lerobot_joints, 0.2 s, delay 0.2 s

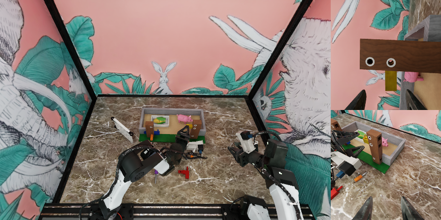R joints -13 40 35 -34 -38 -27, 245 -257 192, 73 45 -51, 52 -85 0, 42. L joints -57 124 50 76 -30 88, 374 -58 128, 92 -39 3, 1 -6 -100, 57. Camera -106 61 884, 64 0 -77, 1 -100 1
{"right_j1.pos": -12.9, "right_j2.pos": 39.6, "right_j3.pos": 34.9, "right_j4.pos": -34.5, "right_j5.pos": -37.6, "right_j6.pos": -27.0, "right_grip.pos": 47, "left_j1.pos": -57.3, "left_j2.pos": 124.1, "left_j3.pos": 50.3, "left_j4.pos": 75.8, "left_j5.pos": -30.3, "left_j6.pos": 88.3, "left_grip.pos": 62}

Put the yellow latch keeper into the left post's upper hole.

{"right_j1.pos": -12.9, "right_j2.pos": 39.6, "right_j3.pos": 34.9, "right_j4.pos": -34.5, "right_j5.pos": -37.6, "right_j6.pos": -27.0, "right_grip.pos": 47, "left_j1.pos": -56.2, "left_j2.pos": 126.1, "left_j3.pos": 53.2, "left_j4.pos": 74.3, "left_j5.pos": -28.9, "left_j6.pos": 87.9, "left_grip.pos": 64}
